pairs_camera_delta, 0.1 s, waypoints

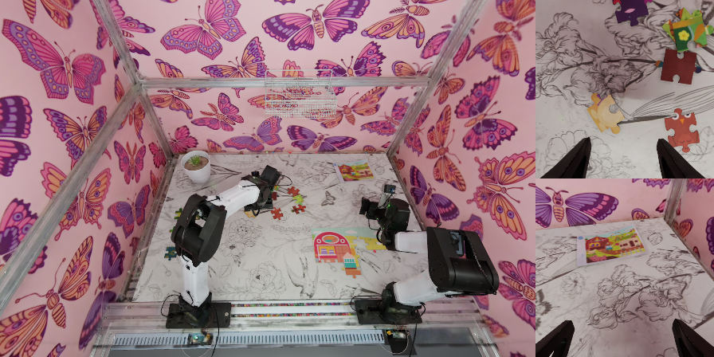R 435 92 940, 11 -43 89, 99 13 -7, 92. L -43 105 949, -10 27 96, 99 -9 12, 62. Camera 879, 0 -63 -77

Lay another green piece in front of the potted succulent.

R: position x=+0 y=+0 z=+0 rotation rx=+0.1 ry=+0.0 rz=+0.0 | L: position x=+16 y=-3 z=+7 rotation rx=+2.1 ry=-2.4 rz=-2.1 grip=-1
